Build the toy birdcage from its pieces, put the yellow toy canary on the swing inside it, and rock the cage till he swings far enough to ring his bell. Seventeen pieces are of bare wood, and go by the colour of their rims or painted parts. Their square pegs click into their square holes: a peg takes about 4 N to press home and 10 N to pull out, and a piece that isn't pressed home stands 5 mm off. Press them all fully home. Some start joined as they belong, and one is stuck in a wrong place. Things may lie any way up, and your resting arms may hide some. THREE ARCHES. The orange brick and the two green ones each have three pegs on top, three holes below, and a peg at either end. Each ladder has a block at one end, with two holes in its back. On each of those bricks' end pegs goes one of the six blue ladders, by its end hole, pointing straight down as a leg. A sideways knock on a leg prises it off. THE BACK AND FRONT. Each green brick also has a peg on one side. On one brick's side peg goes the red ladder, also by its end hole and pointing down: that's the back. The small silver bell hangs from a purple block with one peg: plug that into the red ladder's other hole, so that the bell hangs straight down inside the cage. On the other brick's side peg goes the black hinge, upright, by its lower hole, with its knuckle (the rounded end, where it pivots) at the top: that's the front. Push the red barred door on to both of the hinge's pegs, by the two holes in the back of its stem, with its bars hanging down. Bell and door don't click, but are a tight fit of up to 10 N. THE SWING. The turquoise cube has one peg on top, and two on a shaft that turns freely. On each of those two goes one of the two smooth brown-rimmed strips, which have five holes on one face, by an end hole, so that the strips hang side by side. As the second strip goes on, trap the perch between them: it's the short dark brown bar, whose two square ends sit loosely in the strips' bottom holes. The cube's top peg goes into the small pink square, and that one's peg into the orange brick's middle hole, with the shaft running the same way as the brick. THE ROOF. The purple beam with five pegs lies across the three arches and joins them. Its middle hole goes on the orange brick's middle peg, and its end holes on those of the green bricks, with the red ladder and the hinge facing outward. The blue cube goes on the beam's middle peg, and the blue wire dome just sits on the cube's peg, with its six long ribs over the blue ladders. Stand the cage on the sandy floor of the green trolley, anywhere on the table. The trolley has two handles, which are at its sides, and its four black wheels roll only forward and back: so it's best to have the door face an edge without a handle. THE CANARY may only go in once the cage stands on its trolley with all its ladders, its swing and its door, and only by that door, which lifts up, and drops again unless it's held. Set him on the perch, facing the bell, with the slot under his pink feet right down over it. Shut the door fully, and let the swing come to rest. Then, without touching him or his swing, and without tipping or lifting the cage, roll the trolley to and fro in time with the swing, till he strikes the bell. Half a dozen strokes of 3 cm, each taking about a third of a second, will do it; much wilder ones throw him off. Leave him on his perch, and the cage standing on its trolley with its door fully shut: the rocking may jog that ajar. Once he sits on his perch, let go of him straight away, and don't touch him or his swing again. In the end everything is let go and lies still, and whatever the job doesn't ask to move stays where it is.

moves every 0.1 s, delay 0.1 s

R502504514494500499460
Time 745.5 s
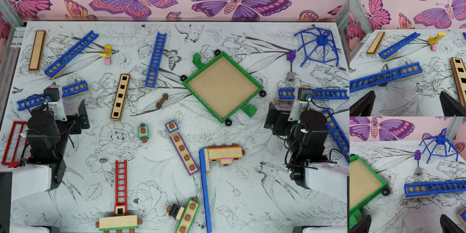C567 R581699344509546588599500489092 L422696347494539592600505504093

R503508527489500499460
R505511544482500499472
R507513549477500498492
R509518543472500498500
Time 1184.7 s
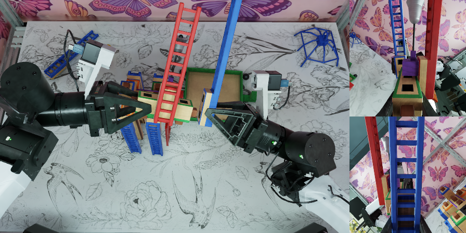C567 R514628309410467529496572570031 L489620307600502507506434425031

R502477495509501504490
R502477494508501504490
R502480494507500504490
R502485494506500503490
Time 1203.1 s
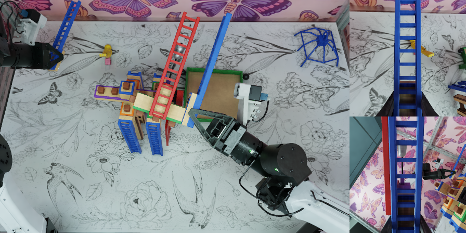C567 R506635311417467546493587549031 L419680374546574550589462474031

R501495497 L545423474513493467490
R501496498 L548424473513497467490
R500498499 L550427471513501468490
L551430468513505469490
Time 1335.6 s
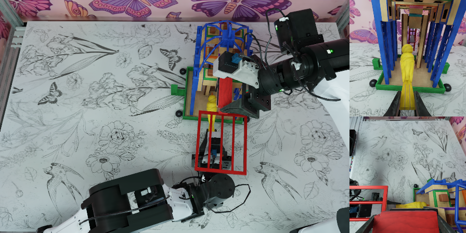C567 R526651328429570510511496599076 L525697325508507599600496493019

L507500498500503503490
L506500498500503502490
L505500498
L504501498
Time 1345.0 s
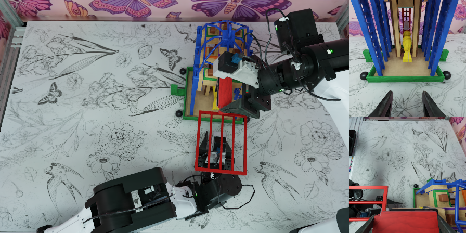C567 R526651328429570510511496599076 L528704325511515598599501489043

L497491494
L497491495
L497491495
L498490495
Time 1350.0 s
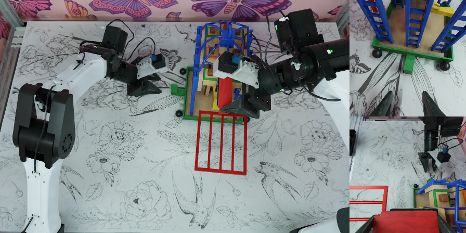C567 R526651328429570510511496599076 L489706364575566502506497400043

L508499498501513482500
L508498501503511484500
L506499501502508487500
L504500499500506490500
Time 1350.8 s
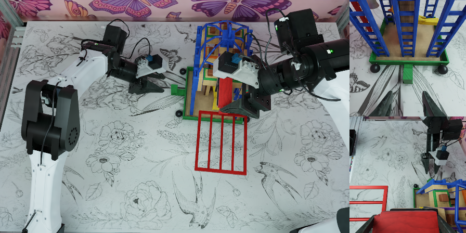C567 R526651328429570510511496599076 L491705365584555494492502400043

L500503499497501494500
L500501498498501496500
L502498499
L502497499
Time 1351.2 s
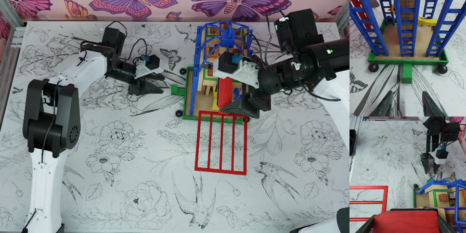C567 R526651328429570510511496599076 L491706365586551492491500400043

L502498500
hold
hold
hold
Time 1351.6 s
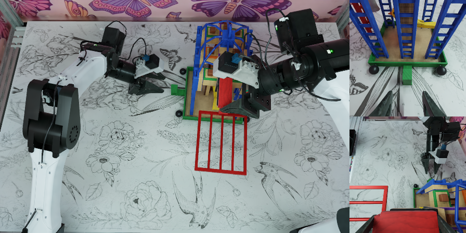C567 R526651328429570510511496599076 L491705365587549492491500400043

R500503500508499499500
R501505500517499498500
R501508500524499498500
R500507502527499497500
R500507506528500497500
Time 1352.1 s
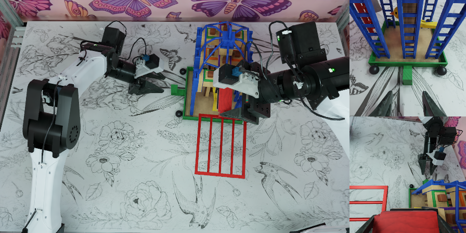C567 R526653326430568520510482598076 L491705365587549492491500400043

R500507509528501497500
R500507510529501497500
R500507511529501497500
R500506511529501497500
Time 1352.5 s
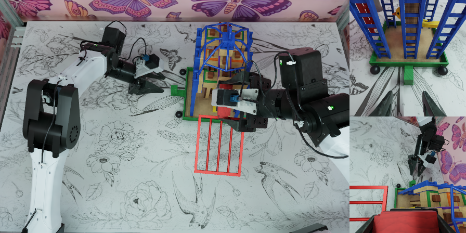C567 R526655326431562538509455589076 L491705365587549492491500400043

R500506511528501497500
R500507511528501497500
R500506511528501497500
R500506511528501497500
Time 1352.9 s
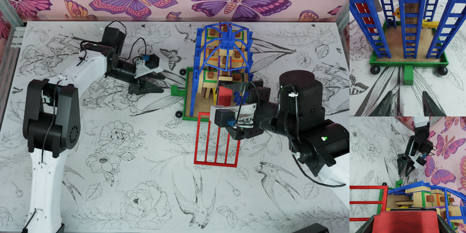C567 R526657326433551554508432573076 L491705365587549492491500400043

R500505511528501497500
R500505512528501497500
R501505511528501497500
R501504511528501497500
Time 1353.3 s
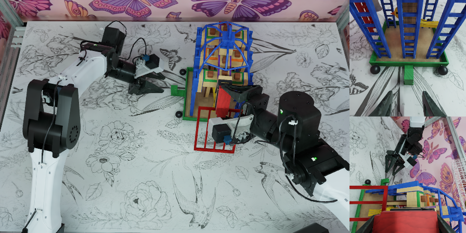C567 R526659328434535566506414551076 L491705365586550492491500400043

R501504510528501497500
R501503510528501497500
R501503510529501497500
R501502510529501497500
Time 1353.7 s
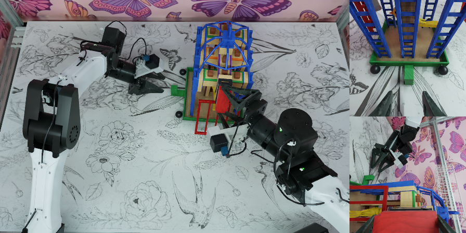C567 R526661331434517574503403526076 L491706365586550492491500400043

R501501509529501497500
R500499505521501498500
R499498501512500498500
R499498499506499499500
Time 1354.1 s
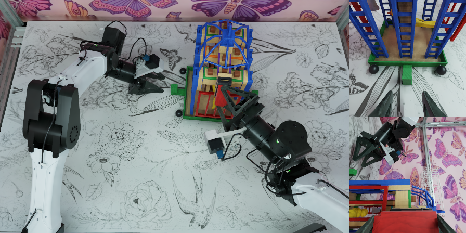C567 R526662333436501577501400502076 L491706365586550492491500400043

R499499499503499499500
R499499499503499499500
R499499499503499499517
R499499499503499499517
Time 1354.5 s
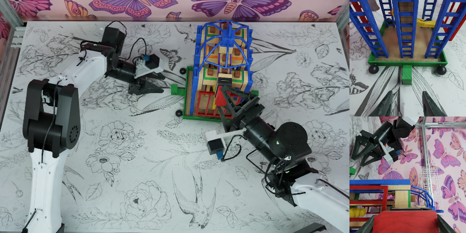C567 R526662333436500577501400500078 L491706365586550492491500400043

R499498499503499499511
R499492500504499500500
R499492500503500500500
R500493500
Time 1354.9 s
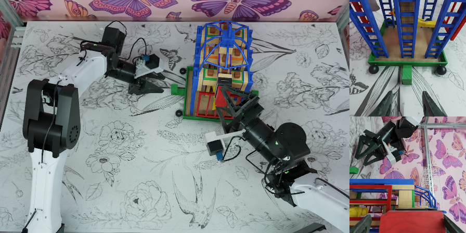C567 R526664333436501577499400500092 L491706365586550492491500400043

R500493500
R500493501
R500493500
R500493500
R500493500
R500494500
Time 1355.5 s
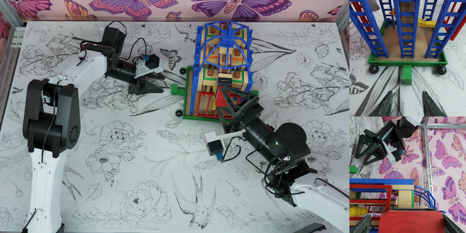C567 R526664333436501577499400500092 L491706365586550492491500400043

R500495501
R500497501
R499497501
R499497501
R499497501
hold
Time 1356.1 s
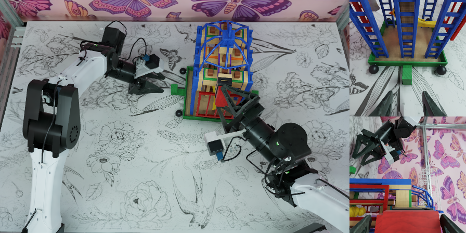C567 R526662333436499577499400499092 L491706365586550492491500400043

hold
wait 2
R503501496
R507501492501500501500
R511502487
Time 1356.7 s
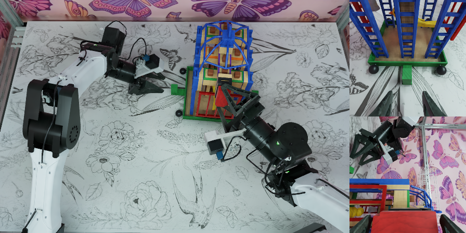C567 R527661333436498577500400497092 L491706365586550492491500400043

R513508483500499501500
R515509480 L500499501499501500500
R516509477500499501500
R517509474495499501500 L502501500
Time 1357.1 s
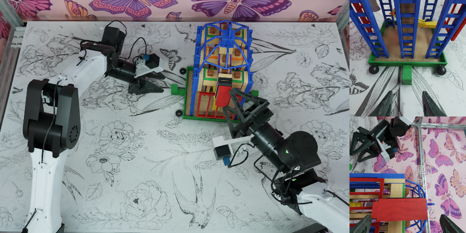C567 R531660329437495577501400494092 L491705365586550492491500400043

R518511472490499501500 L504506497
R511516474478502509500 L506508496
R504528478465504516500 L508510497
R499541482454506522460 L511511497
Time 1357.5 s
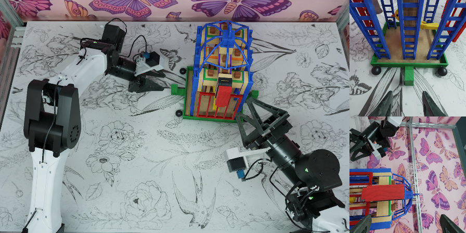C567 R536652320438489578508401492092 L491704366586550492491500400043

R502547486449510525460 L514513496
R507544488449515527460 L515515496
R510538490451518528460 L514516496
R512533492453521528460 L513516497
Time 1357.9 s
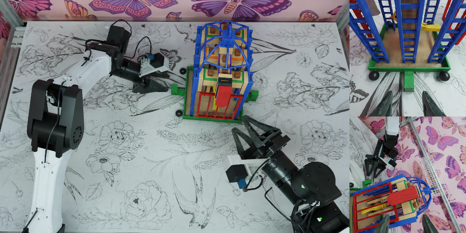C567 R534657313442503581534410527034 L495705365587549492490500400043

R512533495454524527476 L512515497
R511531497456526527494 L511514498
R509528498459529528500 L510513498
R505526500462532528500 L509513498
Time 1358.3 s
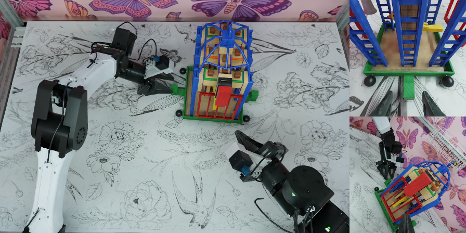C567 R534661309452520585563440550000 L498707365587549491490500400043

R501524501465535528500 L508513497
R497519503472536527500 L507512497
R494514504478538527500 L506512497
R492511504485535524500 L505511497
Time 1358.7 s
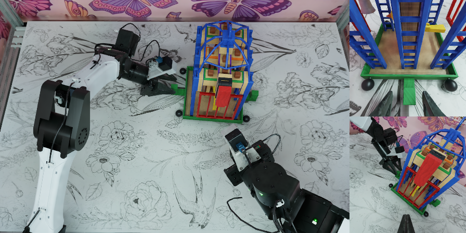C567 R529665309466538586587477544000 L500708365587549492490500400043

R491507503491532522500 L504511497
R500506503495523515500 L503510497
R507502502498516509500 L502510497
R511502502500510504500 L502510497
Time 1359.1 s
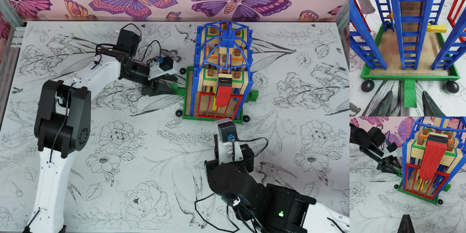C567 R523667310480543588597498523000 L501709365587549492491500400043

R508502501500507501500 L502510496
R506503500500504499500 L502509497
R506504500500503498500 L501505498
R504504499500502497500
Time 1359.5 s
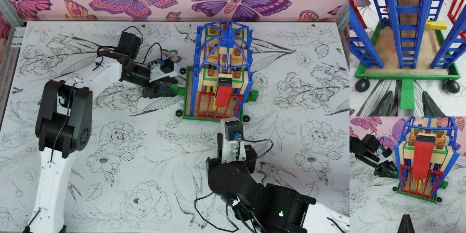C567 R525667310483541589598502517000 L501711364586550491490499400043

R503504499
R501503499
R500503500
hold
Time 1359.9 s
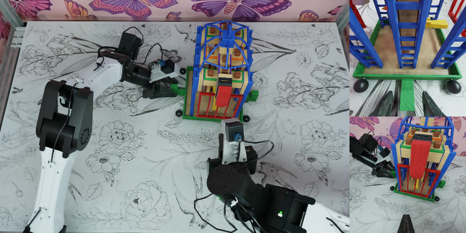C567 R526668310486542590599500516000 L501711364586550491490499400043

hold
hold
hold
L500499500501500500460
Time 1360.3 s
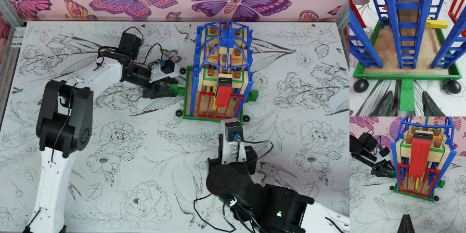C567 R526668310486542590599500516000 L501711364586550491490499400043

L500499500501500500460
L500499500501500500478
L500499500500500500485
L500499500500500500485
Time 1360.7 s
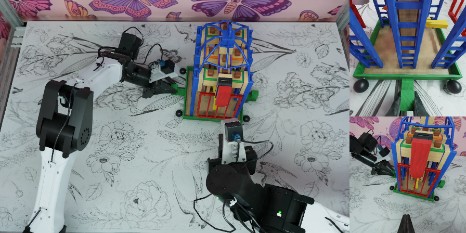C567 R526668310486542590599500516000 L501711364586550491490499400016

L500499500500500500485
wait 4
R502499515
R503499528
R504499536
R500498533500497501500
R494495526501495501500
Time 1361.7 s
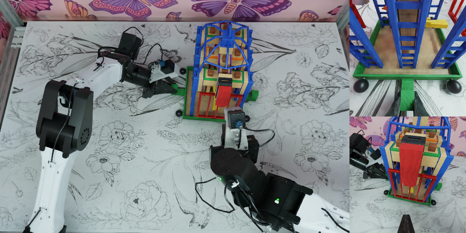C567 R529669318490543590599499512000 L501711364586550491490499400016

R492493522501494502500
R492491519502495502500
R493490517502496503500
R494490514502497503500
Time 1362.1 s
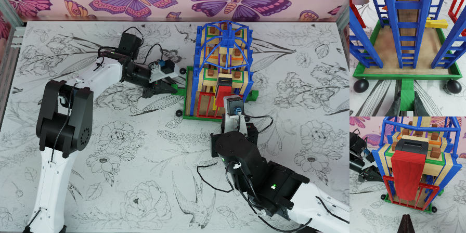C567 R529670324488544589599498514000 L501711364586550491490499400016

R495490512502497503500
R496491512502497502500
R496492510501498502500
R496492509501498502500
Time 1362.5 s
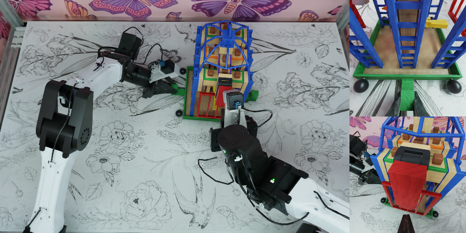C567 R529670327487543589599499515000 L501711364586550491490499400016

R496492508501498502500
R497492508502498502500
R498493508
R497492506
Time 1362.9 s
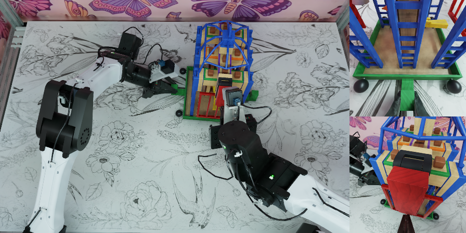C567 R528670329486543589599499516000 L501711364586550491490499400016

R497493505
R498493505
R498492505
R498492504
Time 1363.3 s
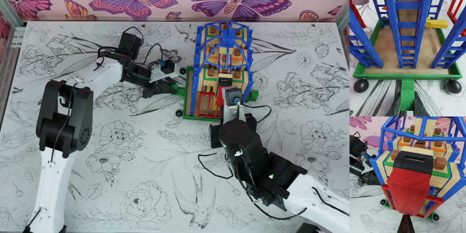C567 R528670329486543589599498516000 L501711364586550491490499400016

R498492504
R498492503
R498494503
R499494502
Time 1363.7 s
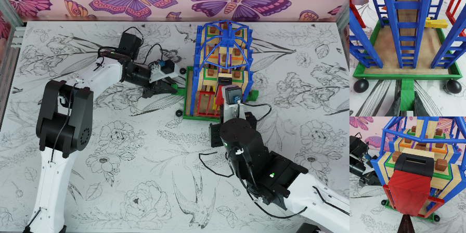C567 R528669330485543589598499518000 L501711364586550491490499400016

R500496502
R500497501
R501498501
hold
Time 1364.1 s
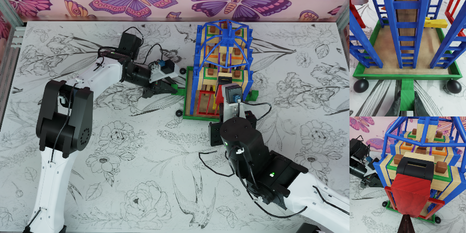C567 R527668330484542589598500518000 L501711364586550491490499400016

hold
R500499487
R498499475500501500500
R500500474
R503507471498502499500
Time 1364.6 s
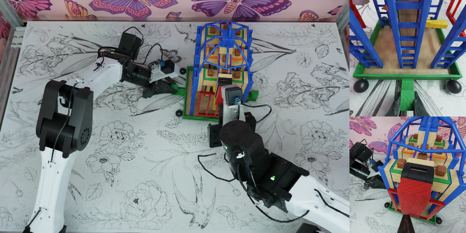C567 R526665328482539590598502519000 L501711364586550491490499400016

R508517473495503497500
R508522471494503495500
R509525473493502494500
R511526476494502493500
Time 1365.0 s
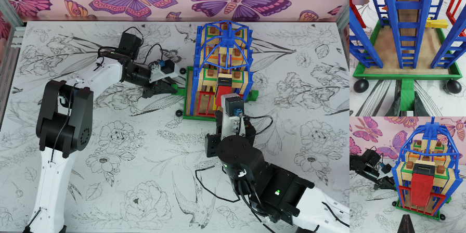C567 R524661321481536591598505519000 L501711364586550491490499400016

R512526480494502493500
R512526481494502493500
R510524482494502493500
R510524482495502493500
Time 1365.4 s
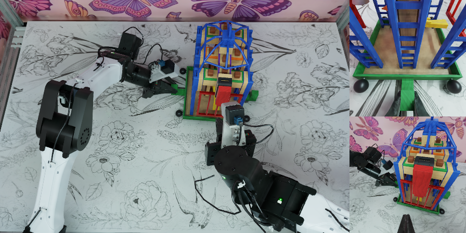C567 R524662317481537591598505518000 L501711364586550491490499400016

R510523483495501493500
R511522486495502494500
R511522489495502494500
R511523491495501493500
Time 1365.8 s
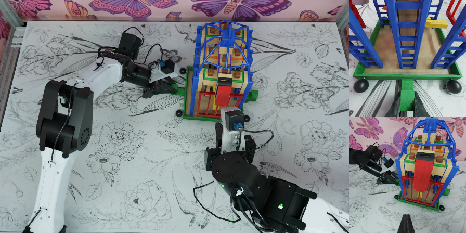C567 R524662315482537591598505517000 L501711364586550491490499400016

R510522492496501493500
R509522492496500493500
R509522492496500493500
R508519493496500494500
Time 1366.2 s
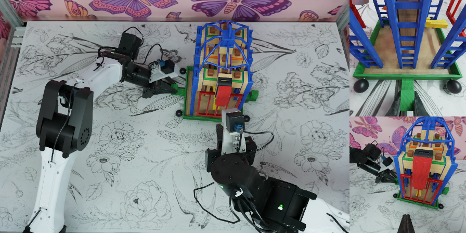C567 R524664314483539591598504517000 L501711364586550491490499400016

R505511495497500496500
R503505497
R502502499
hold
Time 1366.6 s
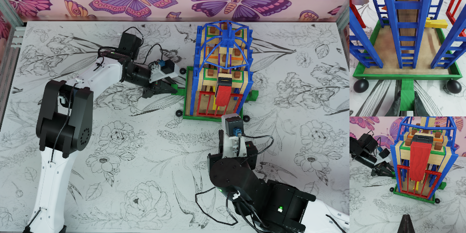C567 R526668312485542589599500517000 L501711364586550491490499400016

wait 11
L500502500
L500504500
L499504487
L498504474
L500504498
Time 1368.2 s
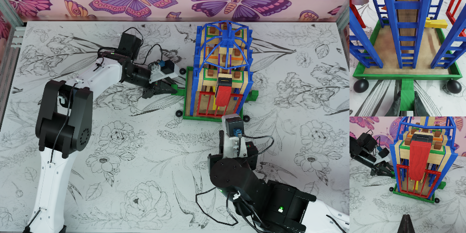C567 R526668312485542589599500517000 L501711363586550492491499400016

L503504530
L504504532
L501505513
L496506475
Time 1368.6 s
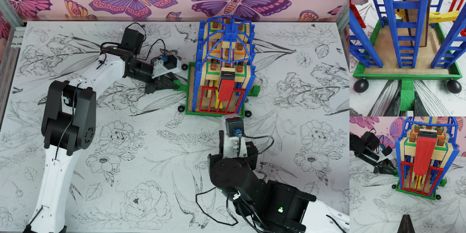C567 R526668312485542589599500517000 L503711368586550492491499400016

L495505455
L496504481
L499504519
L502504536
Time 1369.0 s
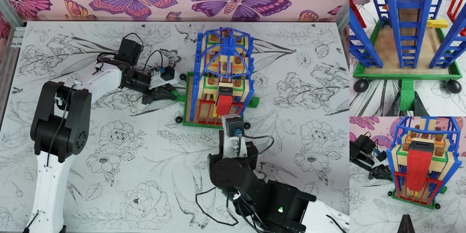C567 R526668312484542589599501517000 L501711360586550490489499401016

L502505530
L496505490
L494505459
L496504473
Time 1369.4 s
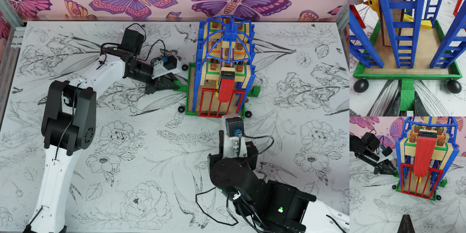C567 R526668312484542589599501517000 L502712366586550492491499400016

L498504504
L502504533
L503504542
L500505514
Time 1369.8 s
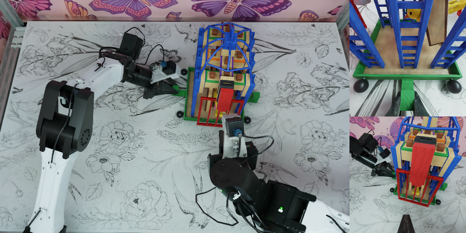C567 R526668312484542589599501517000 L502711365586551491490499401016

L498506487
L497506478
L497504486
L498504496
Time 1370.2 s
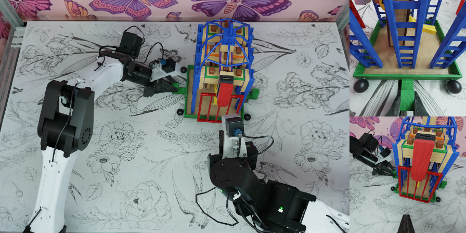C567 R526668312484542589599501517000 L502711365586550492491499400016

L498504497
L497504497
L498504497
L498504497
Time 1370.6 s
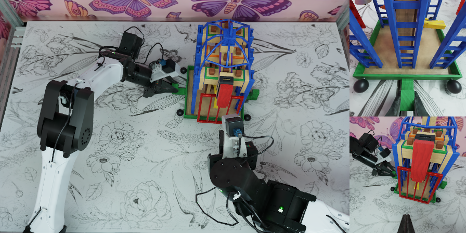C567 R526668312484542589599501517000 L502712365586550492491499400016

L499504497
L499504497
L499504498
L499504498
